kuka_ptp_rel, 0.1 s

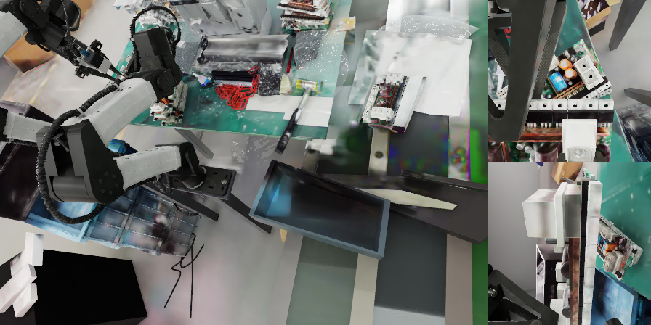R joints 9 56 27 -5 -59 52, 223 27 186, 29 91 -29, 4 -32 -95, 42. L joints 0 74 69 -85 27 110, 196 78 195, -1 -45 -89, -94 31 -15, 15. Camera -169 -576 668, 31 39 -87, 26 -91 -32

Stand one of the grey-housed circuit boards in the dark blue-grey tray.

R: PTP_REL {A1 0.23, A2 0.12, A3 -0.19, A4 0.71, A5 0.08, A6 0.39}
R: GRIP(0.0)
L: GRIP(0.0)
